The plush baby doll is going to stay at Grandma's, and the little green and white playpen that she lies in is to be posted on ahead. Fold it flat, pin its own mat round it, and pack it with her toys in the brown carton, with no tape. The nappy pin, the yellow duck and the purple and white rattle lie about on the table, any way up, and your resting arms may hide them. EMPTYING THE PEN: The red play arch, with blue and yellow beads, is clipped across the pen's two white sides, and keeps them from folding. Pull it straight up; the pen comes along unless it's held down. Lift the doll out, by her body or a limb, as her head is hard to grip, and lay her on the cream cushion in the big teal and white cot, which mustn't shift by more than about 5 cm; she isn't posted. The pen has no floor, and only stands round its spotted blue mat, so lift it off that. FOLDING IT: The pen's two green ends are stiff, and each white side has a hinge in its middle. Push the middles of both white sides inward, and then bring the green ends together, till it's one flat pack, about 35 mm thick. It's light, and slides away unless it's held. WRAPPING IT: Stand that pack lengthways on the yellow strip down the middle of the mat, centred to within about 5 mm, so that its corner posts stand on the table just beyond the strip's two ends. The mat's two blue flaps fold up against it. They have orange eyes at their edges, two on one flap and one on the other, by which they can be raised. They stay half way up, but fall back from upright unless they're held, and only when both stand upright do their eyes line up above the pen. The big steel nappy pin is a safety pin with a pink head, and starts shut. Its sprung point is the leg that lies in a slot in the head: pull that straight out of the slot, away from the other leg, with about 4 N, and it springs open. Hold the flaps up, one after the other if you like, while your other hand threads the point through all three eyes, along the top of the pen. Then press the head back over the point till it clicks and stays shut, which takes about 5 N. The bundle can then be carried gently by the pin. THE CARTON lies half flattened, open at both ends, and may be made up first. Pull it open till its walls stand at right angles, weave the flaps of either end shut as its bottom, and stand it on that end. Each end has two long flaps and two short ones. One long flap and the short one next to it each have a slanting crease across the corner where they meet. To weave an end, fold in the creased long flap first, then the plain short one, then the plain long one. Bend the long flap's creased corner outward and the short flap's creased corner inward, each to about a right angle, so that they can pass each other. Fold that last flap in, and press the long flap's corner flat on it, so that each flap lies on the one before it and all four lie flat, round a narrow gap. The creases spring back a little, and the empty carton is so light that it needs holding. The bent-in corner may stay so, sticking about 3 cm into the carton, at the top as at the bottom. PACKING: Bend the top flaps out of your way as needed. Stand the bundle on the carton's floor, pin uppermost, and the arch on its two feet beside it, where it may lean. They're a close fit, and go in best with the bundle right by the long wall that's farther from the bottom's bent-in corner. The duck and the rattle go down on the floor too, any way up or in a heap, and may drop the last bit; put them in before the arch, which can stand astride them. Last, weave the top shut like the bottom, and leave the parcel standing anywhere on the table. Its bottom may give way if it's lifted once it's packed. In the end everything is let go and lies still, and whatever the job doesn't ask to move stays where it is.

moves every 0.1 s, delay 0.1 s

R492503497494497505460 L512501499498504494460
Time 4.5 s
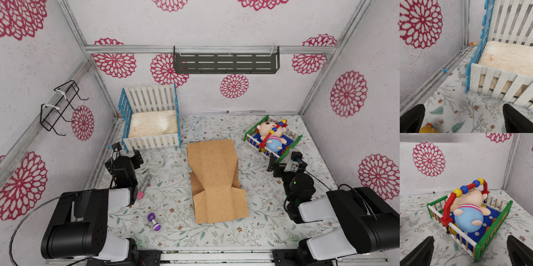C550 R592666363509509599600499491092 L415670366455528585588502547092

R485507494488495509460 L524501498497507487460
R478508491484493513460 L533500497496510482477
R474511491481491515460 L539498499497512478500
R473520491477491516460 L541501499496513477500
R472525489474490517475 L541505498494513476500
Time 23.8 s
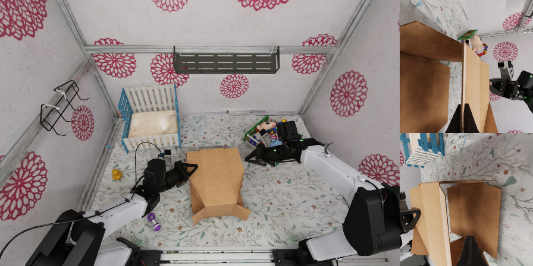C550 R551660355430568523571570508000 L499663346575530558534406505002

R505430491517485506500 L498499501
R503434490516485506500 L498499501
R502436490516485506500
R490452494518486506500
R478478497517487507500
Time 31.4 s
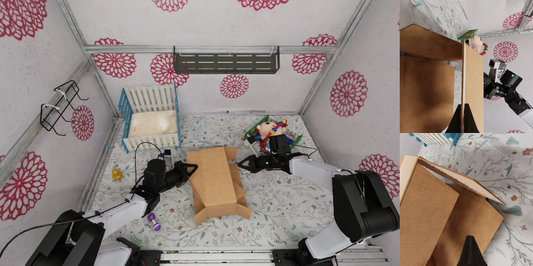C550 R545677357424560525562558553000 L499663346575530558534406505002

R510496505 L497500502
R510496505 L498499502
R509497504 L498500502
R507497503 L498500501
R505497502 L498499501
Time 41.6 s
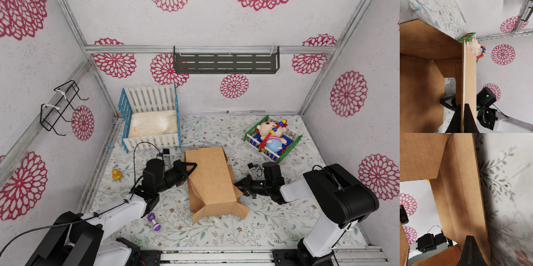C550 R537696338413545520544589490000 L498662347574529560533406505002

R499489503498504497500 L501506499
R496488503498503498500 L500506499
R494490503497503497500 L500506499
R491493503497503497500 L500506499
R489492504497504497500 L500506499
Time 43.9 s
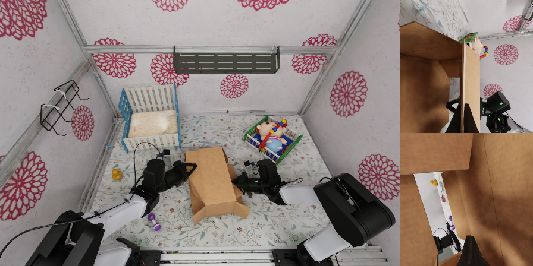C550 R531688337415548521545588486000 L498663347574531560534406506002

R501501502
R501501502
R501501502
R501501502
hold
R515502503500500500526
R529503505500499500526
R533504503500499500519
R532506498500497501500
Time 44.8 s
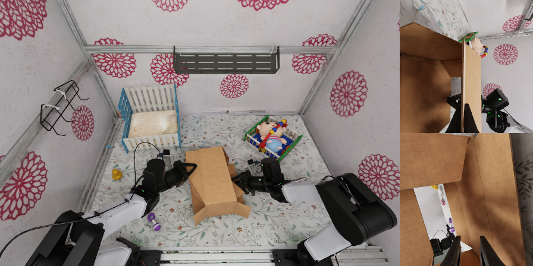C550 R537689341416548525545588485025 L498663347574531560534406506002

R527508492500495502500
R524509490500494504500
R517509490499494503500
R510511489499494505500
R506511490500494506500
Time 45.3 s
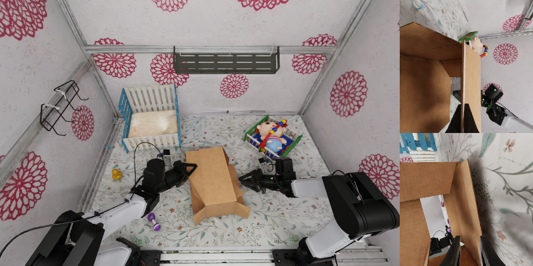C550 R548690343415546526544589487025 L498663347574531560534406506002

R505511491500495507500
R506510493501496507500
R503506492501497506500
R499506491501497505500
R496507489500497504500
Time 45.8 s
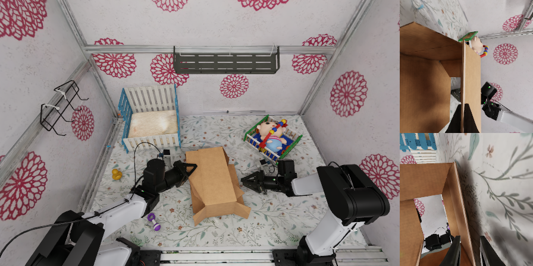C550 R550694344412541525539591488025 L498663347574530560534406506002

R495510488499497503500
R496510487497498502500
R497508487497498502500
R497506487496498502500
R497506486496498502500
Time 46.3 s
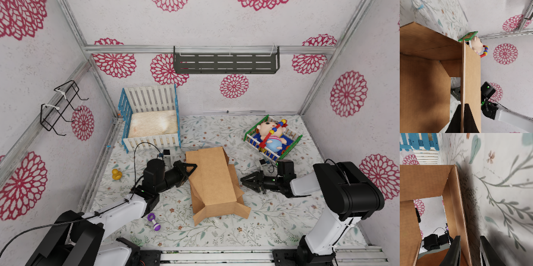C550 R550695345411539526538592492025 L498663347574530560534406506002

R497507485495498502500
R497506485495498502500
R497507485495498502500
R497507485495498502500
R497507485495498502500
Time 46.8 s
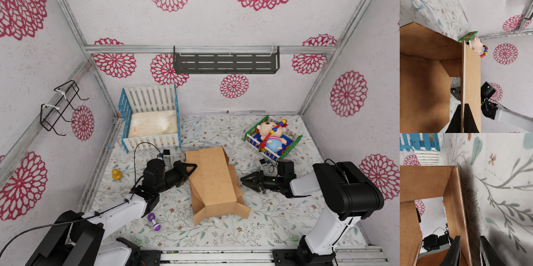C550 R550695345411538526538592492025 L498663347574530560534406506002

R497507485494498502500
R497507485494498502500
R497507484494498502500
R497506484495498502500
R497506485495497501500
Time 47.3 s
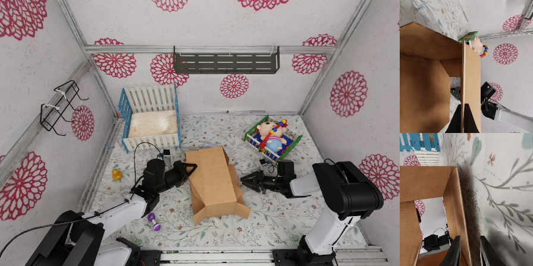C550 R550695345411538526537592492025 L498663347574530560534406506002

R497506485495497501500
R497506485495497501500
R497505486495497501500
R497505486496497502500
R497505486496497502500
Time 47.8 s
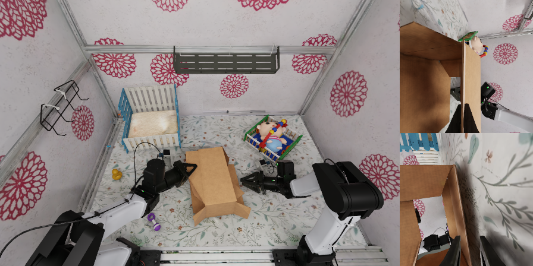C550 R550695345411538526537592491025 L498663347574530560534406506002

R497505487496497502500
R497505487496498501500
R497505487496498501500
R497505487497498501500
R497505487496498501500
R497505487496498501500
R498505487496498501500
R498505487496498501500
R498505487496498501500
R496505491496498501500
R494504494496498501500
R492503498496498501500
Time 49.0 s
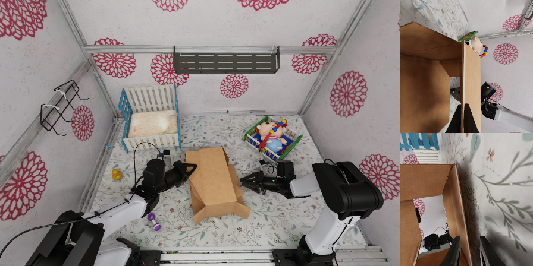C550 R549695344411538525537592491025 L498663347574530560534406506002

R492502502496499501500
R493501505497499501500
R493501506
R491502503
R488503499
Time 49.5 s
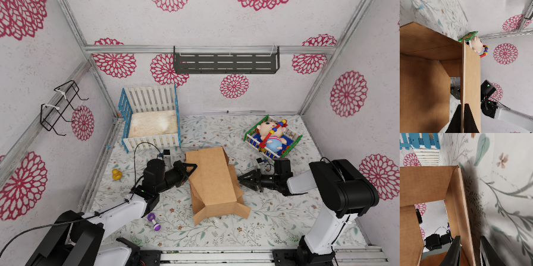C550 R547694347410538523536593491025 L498663347574530560534406506002

R487504496
R487504497
R488505497
R488505496498502500500
R491506495
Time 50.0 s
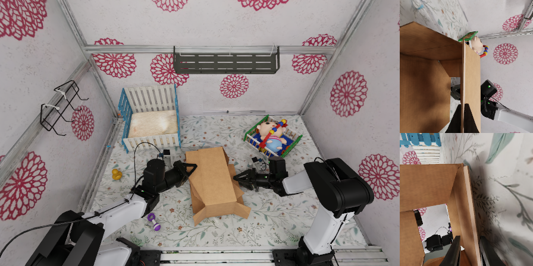C550 R541694347410537522536593491025 L498663347574530560534406506002

R496505495
R499505496
R500505496
R499499496
R497493495
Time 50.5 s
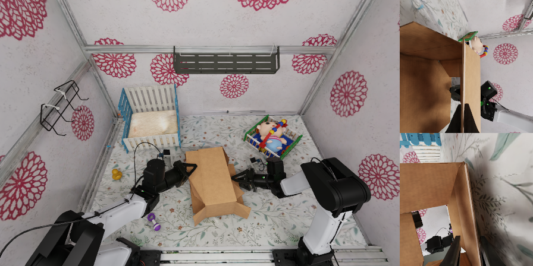C550 R540694347410537523536593490025 L498663347574530560534406506002

R494488494
R492483494
R488482494
R486485493
R488489494
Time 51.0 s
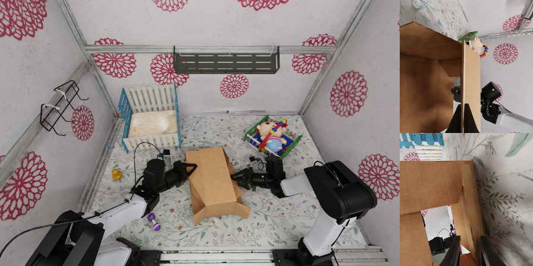C550 R538691346411538524537592489025 L498663347574530560534406506002

R487491494
R487491495
R485491495
R488490496
R488490497
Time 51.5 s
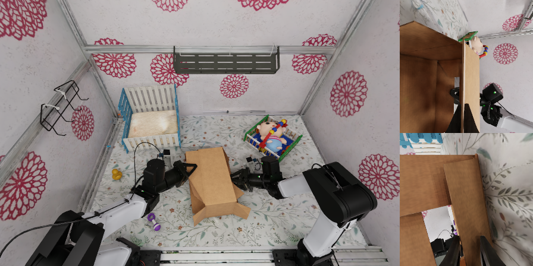C550 R534690345411540523538592487025 L498663347574530559534406505002

R487490497
R485490496502498502500
R484489495502497502500
R486489495503497503500
R488489495503496503500 L500503499
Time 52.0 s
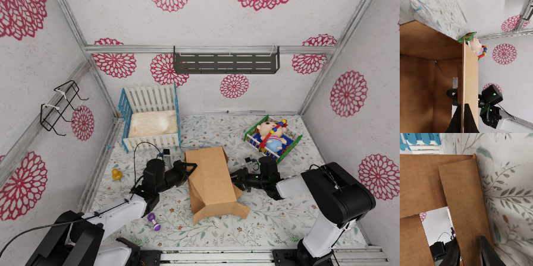C550 R532691345412541525539591485026 L498663347574530560534406505002

R489488495503496503500 L500503499
R489489495503496503500 L500503499
R489489495503496503500 L500503499
R490489495503496503500 L500503499
R490488494503496503500 L500504499
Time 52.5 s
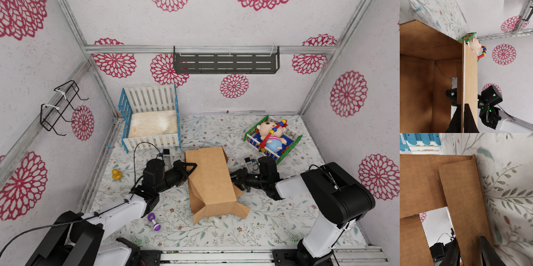C550 R532691345413542525539591485026 L498662347574529560533406505002

R490489494502495503500 L500504499
R490489494502495503500 L500504499
R490488494503495503500 L500503499
R490488494503495503500 L500504499
R490489494503495503500 L500504499
R490489494502495503500 L500504499
R490489494502495503500 L500504499
R490489494502495503500 L500504499
R490488494503495503500 L500504499
R490488494503495503500 L500503499
R502488496502496503500 L500503499
R512487498502496503500 L500503499
R518486498502495503500 L500503499
R516487498503496504500 L500503500
R515489497503497503500 L501500500
R515495494502498501500
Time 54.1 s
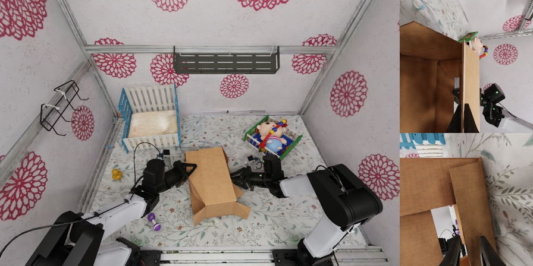C550 R535688346411539523537592487026 L498663347574531560534406506002

R516498493
R516499493
R515502491
R514504490
R514504490
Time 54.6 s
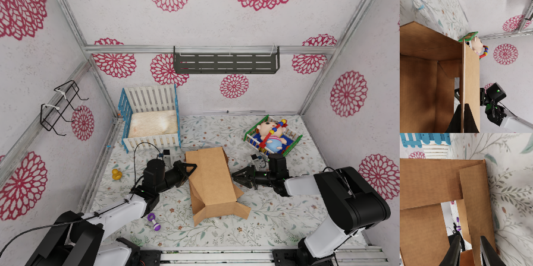C550 R539685345410537523536593490026 L498663346574531560534406506002

R514504490
R512503491
R509504492
R506504492
R505504493
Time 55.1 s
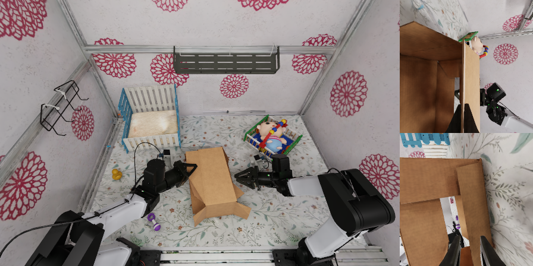C550 R542685345410537523536593490026 L498663346574531560534406506002

R505504493
R505504494
R505504494
R505504494
R505504494
R505504494
R505504494
R505504494
R505503495
R503501497
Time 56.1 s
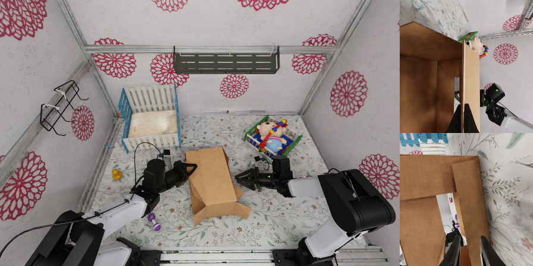C550 R543686343410538522536592489026 L498663347574531560534406506002

R502499499
hold
hold
hold
hold
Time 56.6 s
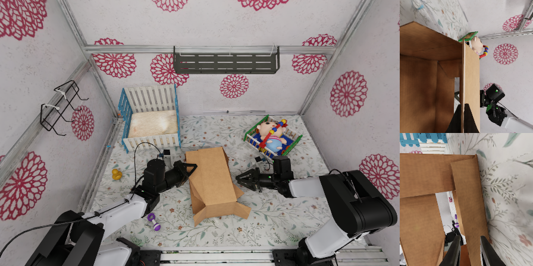C550 R543686343410538522537592489026 L498663347574531560534406506002

R500498491506497499474
R500496482513495497474
R499494474519493496490
R498493474523491495500
R498492476525491495500
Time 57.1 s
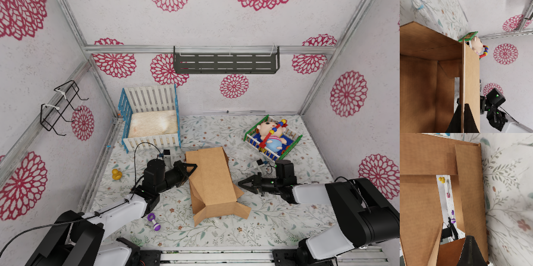C550 R544685337410538523539592499000 L498663347574531560534406506002

R497493477526491494500
R497493476526491494500
R497494477526491494500
R498494478526492493500
R499495477525493493500
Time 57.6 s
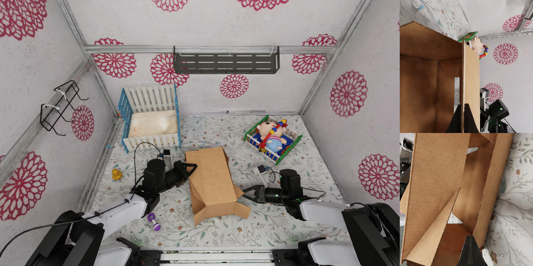C550 R544681325409535522541586531000 L498663347574531560534406506002

R499496476525493493500
R500498476523493493500
R488506487516495493500
R477513498509498494500
R481510507504500496500
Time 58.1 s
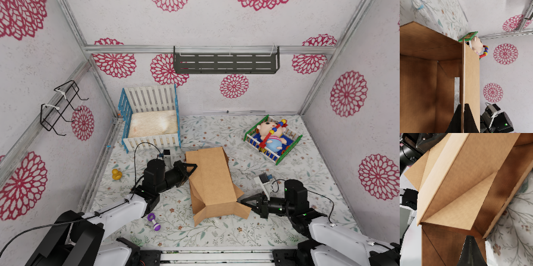C550 R541678315408533522539570560000 L498663347574531560534406506002

R494502514502504498500
R503488517504506500500
R503482517504505501500
R506482517502503500500
R509483516
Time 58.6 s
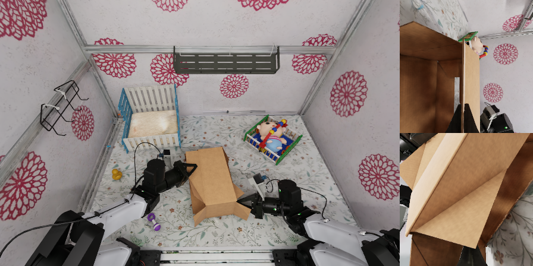C550 R539680316409535522540568561000 L498663347574531560534406506002

R510482514
R507481511
R503480509
R499477511
R498482508
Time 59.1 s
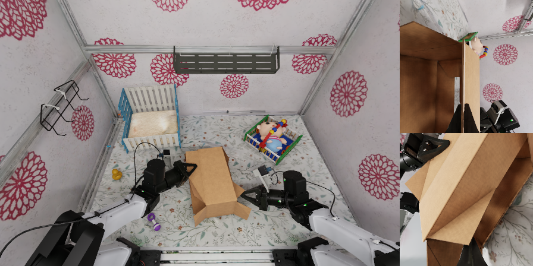C550 R542672322410535524542568560000 L498663347574530560534406506002

R498488506
R499493504
R499494504
R499494505
R498493505
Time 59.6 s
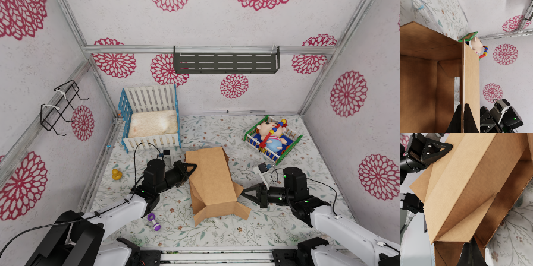C550 R542670322410536522542568560000 L498663347574530560534406506002

R498493506
R498493506
R498493506
R498493506
R498493506
R498493505
R499495505
R499498503
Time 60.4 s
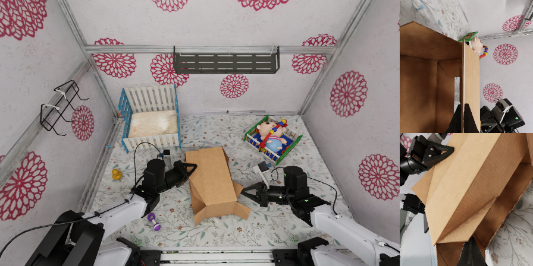C550 R542669323409536523542568561000 L498663347574530560534406506002

hold
hold
hold
hold
hold
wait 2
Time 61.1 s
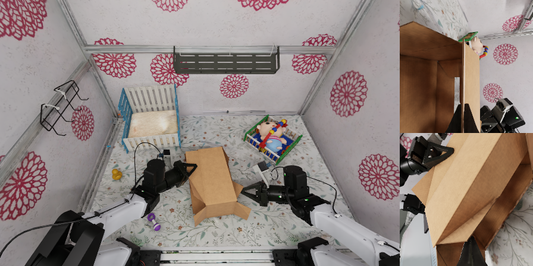C550 R542669323409536523542568560000 L498663347574530560534406506002

hold
hold
R511506500494504497500
R521513498487508494500
R529520494481511492500
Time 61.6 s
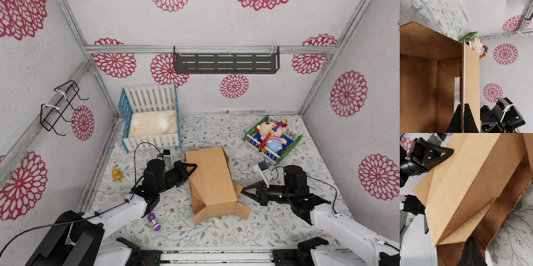C550 R543669324410536524543569558000 L498663347574530560534406505002

R532527487477511490500
R524529474475510489500
R517527463473510488500
R511524456473510488500
R509524453471512488500
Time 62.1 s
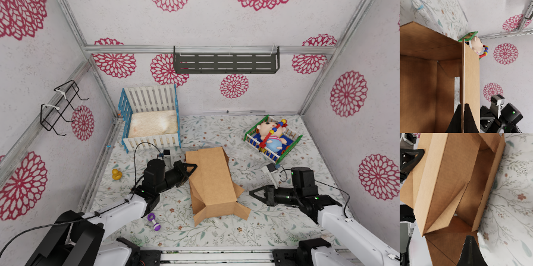C550 R551673321418550528557574537000 L498663346574530560534406505002

R510529451468513487500
R512532451466515487500
R513533451465516486500
R515533451466516486500
R509531457470515487500
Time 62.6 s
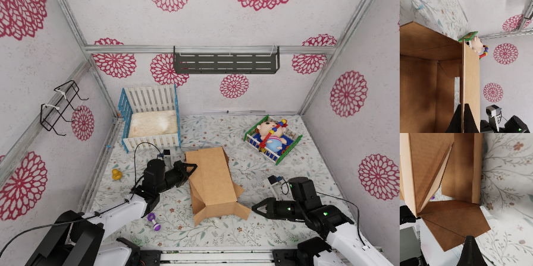C550 R552676307427564521567573510000 L498663346574530560534406505002

R504528464474513488500
R494525475481511490500
R489523485486510491500
R484521494491509493500
R481519500494509494500
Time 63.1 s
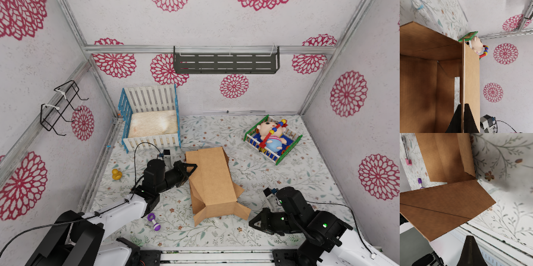C550 R547679296433573511573568492000 L498663346574531560534406505002

R488516509497508495500
R496513515499507496500
R503510519500507497500
R504507519501504498500
R509505520
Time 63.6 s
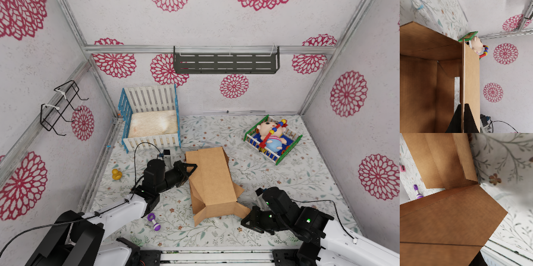C550 R541683298436576510574565484000 L498663346574531560534406505002

R513503522
R511502515502498499500
R508504511502496499500
R506504509501495499500
R505504512500496498500
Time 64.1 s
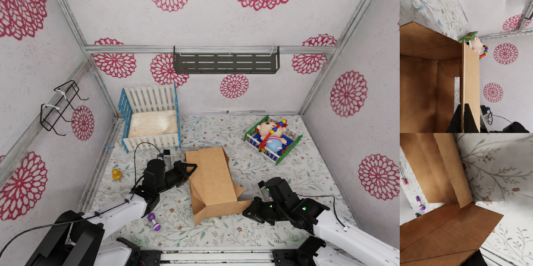C550 R544684307437577514574564481000 L498663346574530560534406505002

R504503508501496498500
R502503505501496499500
R501503504501497499500
R501503506
R500503506
